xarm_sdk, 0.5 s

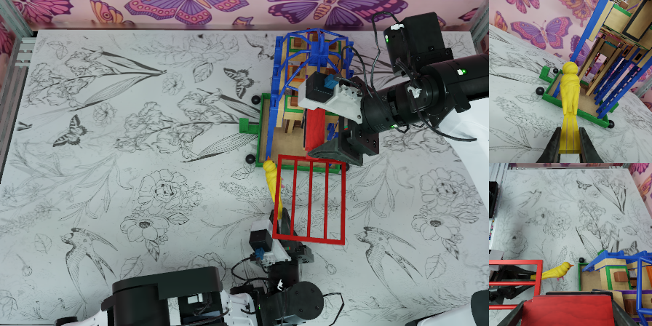R 318 -111 274, 10 71 -70, 99 -10 3, 76. L 234 -62 90, 100 2 -5, 4 -90 43, 18. Camera 3 2 866, 40 0 -92, 0 -100 0
right.set_servo_cartesian([317.7, -110.5, 274.0, 177.3, -45.7, 86.0])
right.set_gripper_position(698)
left.set_servo_cartesian([234.3, -62.4, 90.2, 96.4, -64.5, 85.3])
left.set_gripper_position(170)

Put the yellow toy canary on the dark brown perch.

right.set_servo_cartesian([317.8, -110.5, 274.0, 177.2, -45.6, 86.2])
right.set_gripper_position(657)
left.set_servo_cartesian([274.8, -106.9, 80.9, 150.9, -85.4, 23.0])
left.set_gripper_position(0)
